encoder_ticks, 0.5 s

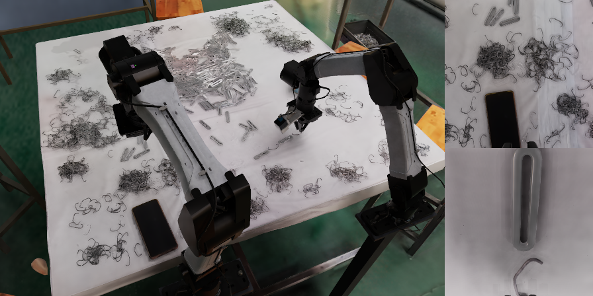R joints 13 122 89 -58 2 -90, 386 -195 28, -1 -3 -100, 98 21 -2, 13. L joints 12 76 97 -84 7 12, 272 316 314, 47 -2 -88, -3 -100 1, 12. Camera -293 356 847, 62 -25 -74, -36 -93 0
2198,3438,3066,1383,2067,1029,13,2185,2914,3153,1091,2128,2183,12

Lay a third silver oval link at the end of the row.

2283,3480,3260,1252,2071,1017,33,2185,2914,3153,1091,2128,2183,13
